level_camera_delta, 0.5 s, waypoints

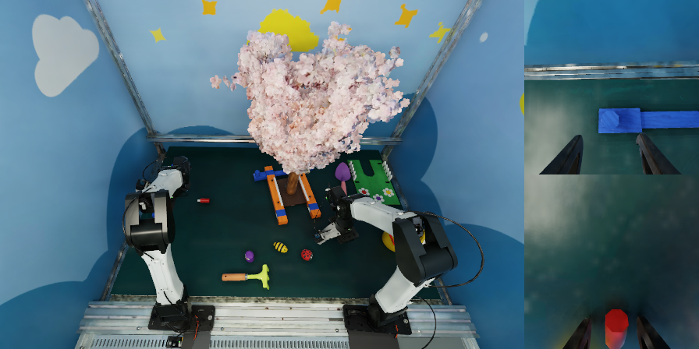R 313 853 399, 16 99 5, -30 0 95, 41. L -402 786 500, -71 71 1, 0 -1 100, 46. Camera 870, 1 77 64, 100 -1 0

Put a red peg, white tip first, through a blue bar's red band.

R502500501500501501459 L500500500500500500501
